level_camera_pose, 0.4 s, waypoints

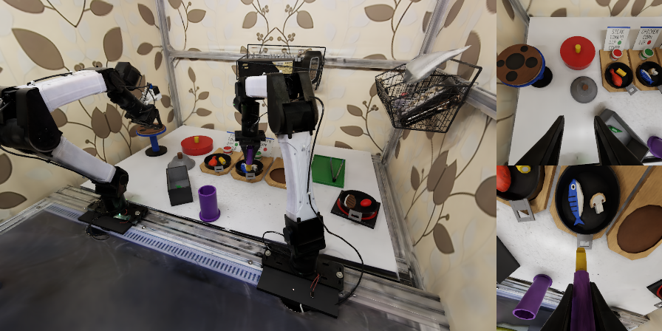R 4 398 715, -2 100 -1, 100 2 9, 22. L -354 317 819, 26 79 56, 92 -3 -40, 44. Camera 533, 0 52 85, 100 0 0
R501600429498600499600502509022 L411579455526579556592497460044

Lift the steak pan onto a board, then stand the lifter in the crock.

R502605429500600496600500506000 L409583455520582553594500465044
